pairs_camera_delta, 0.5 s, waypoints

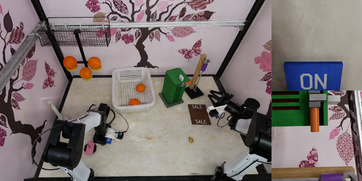R 412 21 855, -65 -58 50, -1 -64 -77, 34. L -179 273 895, 0 65 76, -17 75 -64, 63. Camera 873, -1 -65 -76

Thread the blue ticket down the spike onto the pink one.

R: position x=+0 y=+0 z=+0 rotation rx=+0.1 ry=+0.1 rz=-0.1 grip=+1 | L: position x=+2 y=-1 z=+2 rotation rx=+0.1 ry=+0.2 rz=-0.4 grip=-2
